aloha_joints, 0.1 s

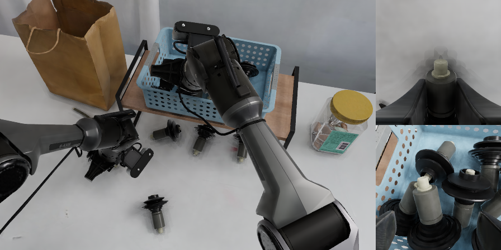R joints 22 127 -132 -6 63 27, 463 45 241, 53 30 -80, 25 -95 -19, 75. L joints -18 116 -65 30 52 61, 340 230 22, 12 39 -91, -96 29 -1, 26. Camera 22 -62 729, 55 13 -82, 24 -97 0
[-0.318, 2.026, -1.138, 0.522, 0.911, 1.064, 0.26, 0.383, 2.224, -2.300, -0.111, 1.103, 0.480, 0.75]

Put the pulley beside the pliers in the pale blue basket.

[-0.329, 1.945, -1.179, 0.475, 1.016, 1.143, 0.00, 0.370, 2.065, -2.190, -0.092, 1.138, 0.530, 0.76]
